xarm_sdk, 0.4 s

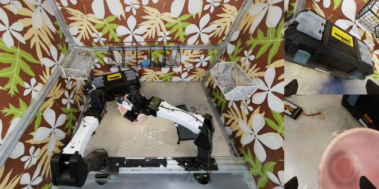R 264 142 237, 33 56 -76, 92 -38 12, 80. L 394 314 263, 91 13 -38, 34 -78 53, 93. Camera -110 45 874, 62 1 -78, 0 -100 -2
right.set_servo_cartesian([264.3, 142.4, 236.9, 170.8, -39.5, 73.5])
right.set_gripper_position(730)
left.set_servo_cartesian([393.7, 313.9, 262.8, 125.8, -48.9, 69.7])
left.set_gripper_position(850)

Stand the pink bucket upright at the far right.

right.set_servo_cartesian([259.2, 152.0, 235.6, 172.2, -38.5, 74.8])
right.set_gripper_position(722)
left.set_servo_cartesian([393.8, 313.9, 262.8, 125.8, -48.9, 69.7])
